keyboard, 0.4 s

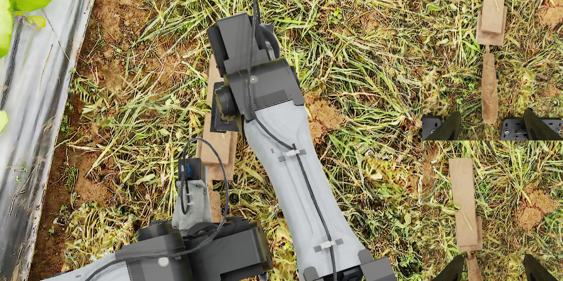R 64 904 240, 8 98 17, 99 -7 -11, 70. L -9 900 69, 14 94 31, 99 -16 3, 73. Camera 1044, 0 98 22, 100 0 0

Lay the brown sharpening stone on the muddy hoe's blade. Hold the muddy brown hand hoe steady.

R> s1 L> s1
